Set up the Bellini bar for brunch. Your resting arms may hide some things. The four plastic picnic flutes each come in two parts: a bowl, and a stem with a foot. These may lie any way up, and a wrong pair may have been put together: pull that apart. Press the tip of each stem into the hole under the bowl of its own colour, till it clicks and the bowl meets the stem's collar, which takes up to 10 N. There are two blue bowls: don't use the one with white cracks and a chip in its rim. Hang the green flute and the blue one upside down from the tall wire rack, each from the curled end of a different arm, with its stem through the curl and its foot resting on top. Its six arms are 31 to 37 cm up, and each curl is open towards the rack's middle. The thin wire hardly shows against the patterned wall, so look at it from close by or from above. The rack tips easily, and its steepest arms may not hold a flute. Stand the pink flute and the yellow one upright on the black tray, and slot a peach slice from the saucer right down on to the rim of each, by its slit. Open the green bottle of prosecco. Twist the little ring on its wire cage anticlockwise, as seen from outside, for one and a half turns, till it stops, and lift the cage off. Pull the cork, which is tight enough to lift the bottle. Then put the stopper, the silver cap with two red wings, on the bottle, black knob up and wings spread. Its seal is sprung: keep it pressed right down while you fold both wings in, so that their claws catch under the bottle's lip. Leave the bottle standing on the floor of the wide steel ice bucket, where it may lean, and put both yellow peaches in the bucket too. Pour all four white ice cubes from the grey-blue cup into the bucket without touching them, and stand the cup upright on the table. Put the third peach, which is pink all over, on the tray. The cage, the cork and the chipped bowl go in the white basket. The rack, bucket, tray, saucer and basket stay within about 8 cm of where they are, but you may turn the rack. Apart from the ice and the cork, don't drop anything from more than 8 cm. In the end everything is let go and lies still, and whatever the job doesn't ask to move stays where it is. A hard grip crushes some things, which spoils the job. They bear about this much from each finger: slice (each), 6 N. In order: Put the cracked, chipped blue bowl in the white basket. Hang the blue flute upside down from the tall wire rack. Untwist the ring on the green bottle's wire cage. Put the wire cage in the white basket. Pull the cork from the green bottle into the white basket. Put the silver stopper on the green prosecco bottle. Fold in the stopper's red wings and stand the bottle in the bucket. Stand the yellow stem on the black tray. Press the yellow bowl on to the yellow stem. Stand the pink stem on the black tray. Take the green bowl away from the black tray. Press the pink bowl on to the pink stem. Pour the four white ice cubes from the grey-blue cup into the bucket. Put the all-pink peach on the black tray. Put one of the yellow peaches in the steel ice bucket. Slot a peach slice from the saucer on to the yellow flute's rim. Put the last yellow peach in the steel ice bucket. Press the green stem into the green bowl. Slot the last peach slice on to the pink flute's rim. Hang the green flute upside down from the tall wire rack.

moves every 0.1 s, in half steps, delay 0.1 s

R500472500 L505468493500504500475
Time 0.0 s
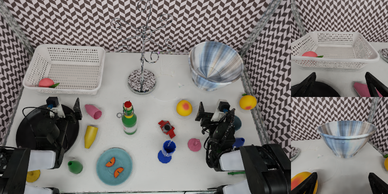C561 R581687345512516598599503488095 L428683346499514599600498501095

R500444500 L510436487499508502475
R499424502500500500485 L529428467499516502486
R500420504498498499485 L548442453497524503500
R499446502487498499491 L560482445486528503500
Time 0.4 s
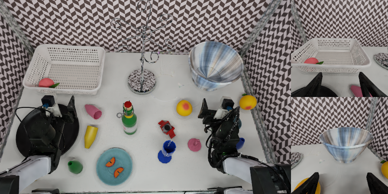C561 R581674345512511599599504488081 L430669341504507600600498497071

R500484500484498498500 L550516458481522505500
R499478497481496499500 L553526455479522504500
R502462496479496498500 L559526453479524504500
R502430494484496498500 L569512442482528506500
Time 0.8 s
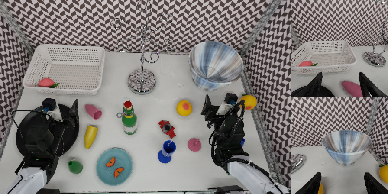C561 R581669345510518598599503489080 L438667335515511598599498485071

R502438496490496498500 L551506456487520505500
R501454492484494498500 L552510459487520505500
R502464490477494497500 L556514458484520506500
R503438488479494498500 L570502451487524505500
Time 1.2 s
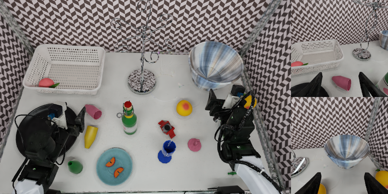C561 R581659345509522597600503491080 L448666327528515595596499472071

R502440490488496497500 L548492463493516506500
R501444487488494497500 L544486468496512505500
R501452487484494498500 L549484466496512505500
R504430486484494498500 L563482457496516505500
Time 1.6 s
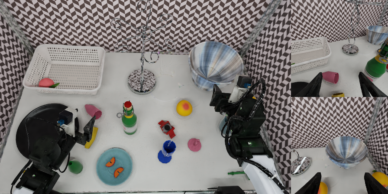C561 R582649344507527596600502492080 L458665320539518590592499461071

R500438489490494498500 L544480468498512504500
R501444487487494499500 L538480472499508502500
R501454487481494499500 L545484471499508502500
R503434488481494499500 L564484460497516503500
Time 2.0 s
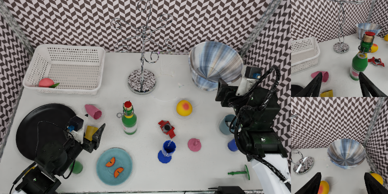C561 R582638344505532595600502494080 L468664313548520585587501451071

R500444489488494497500 L544482473500510500500
R498476488492496499500 L539484479498506499500
R498508490490496498500 L545492475498508499500
R499510493492498499500 L566494462498514499500
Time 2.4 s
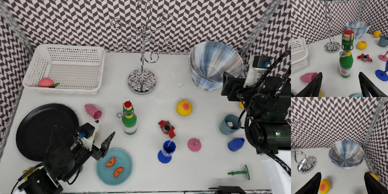C561 R582630343503535594600501496080 L477665307556523579581502442071

R500500496 L548486474499510497500
R502492496 L545482480502508494500
R501488498 L552478478503508493500
R501486498 L570482468503514493500
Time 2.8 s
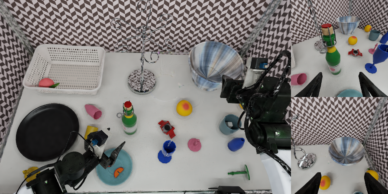C561 R582632342503538593600501496080 L486668301563527573575503434071

R501486498 L555478477502510490500
R501484498 L551476482503508488500
R500484500 L558476481504510486500
R500484500 L573482470503516488500
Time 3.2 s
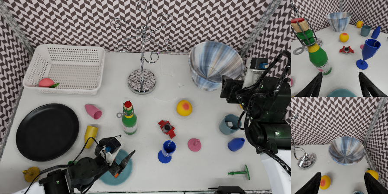C561 R582632342503538592600501496080 L495672295569530566568504427071

R500484500 L559478479503512488500
R501484498 L557482483501512487500
R503484499 L562478482502514484500
R501484498 L571484475500518485500
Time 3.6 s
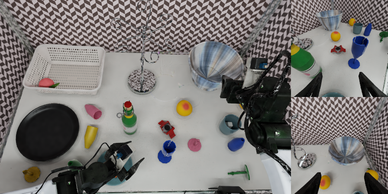C561 R582632342503538592600501496080 L504676291574532560562504422071

R500484500 L566486477499516487500
R501484498 L559476488501514483500
R500484500 L555470499502510484500
R500484500 L549472503502508486500
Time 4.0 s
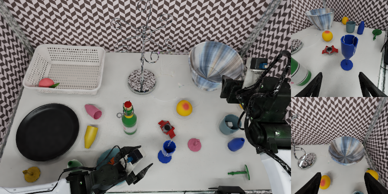C561 R582632342503538592600501496080 L511680289577533554556503417071

R500484500 L542474502502508486500
R501484498 L538474503501506487500
R500484500 L533478503503506488500
R500486500 L533478503502506490500
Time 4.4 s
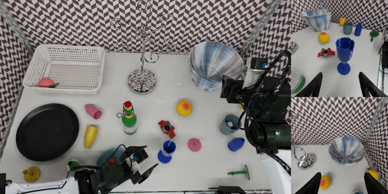C561 R582632342503538593600501496080 L516680289580532551554502416071

R500488500 L531478504502506490500
R501490498 L531478504502506490500
R501490498 L524476504502504490500
R501492498 L517478505503502493500
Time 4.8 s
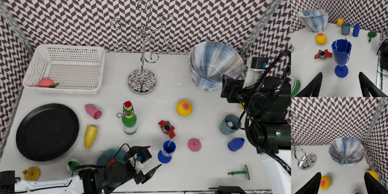C561 R582631342503537593600501496080 L518681288581531549552501414071

R500492500 L513476505503500493500
R500492500 L513476505503500493500
R500494500 L513478505503500493500
R501496498 L513478505503500493500
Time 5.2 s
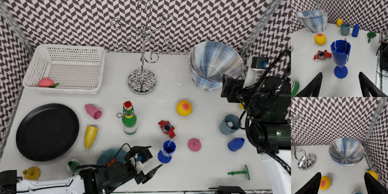C561 R582631342503537593600501497080 L519680288581531549551501414071

L511478505502500494500
L511480505502500494500
L511480505502500494500
L511480505502502494500
L511480505502502494500
L511480505502500494500
L511480505502500494500
L511480505
L511480505
L511480505
L511480505
L511480505
L511480505
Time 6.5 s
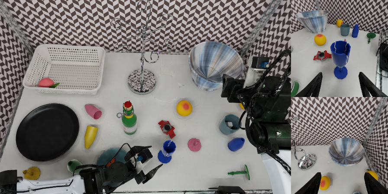C561 R582631342503537593600501497080 L519680289582530549551500414070

L509484504
L504492502
hold
hold
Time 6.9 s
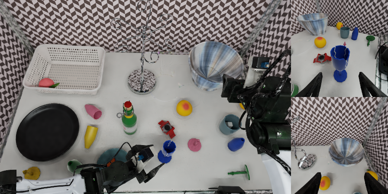C561 R582630342503537593600501497080 L520678289582528549551500414070

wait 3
L517506511
L535510521503500497500
L549510529
L549504527505502493500
L546492525504502491500
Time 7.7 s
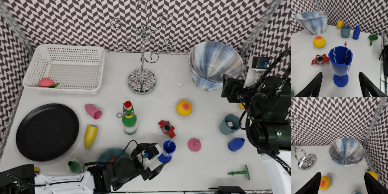C561 R582630342503537593600501497080 L526682293582529550552501414070

L544490525504502491500
L539494521502502494500
L535500519
L523500512
